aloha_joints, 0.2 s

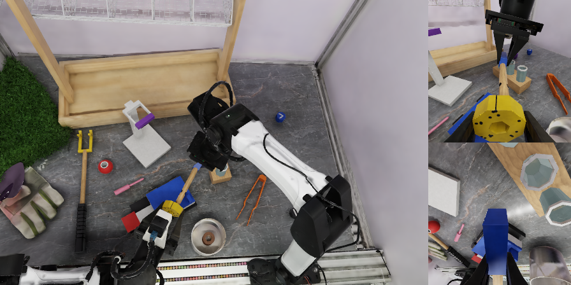R joints 35 104 90 -67 -12 62, 288 -67 134, 0 25 -97, -47 -85 -22, 18. L joints -89 83 18 53 -61 -10, 155 11 139, 88 -44 -16, -45 -89 -3, 48. Camera 5 -6 865, 42 -13 -90, -6 -99 11
[-1.545, 1.456, 0.312, 0.920, -1.066, -0.179, 0.53, 0.609, 1.823, 1.569, -1.176, -0.213, 1.083, 0.19]

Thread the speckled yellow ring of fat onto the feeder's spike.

[-1.489, 1.517, 0.352, 0.997, -0.993, -0.153, 0.47, 0.612, 1.826, 1.571, -1.183, -0.233, 1.080, 0.00]
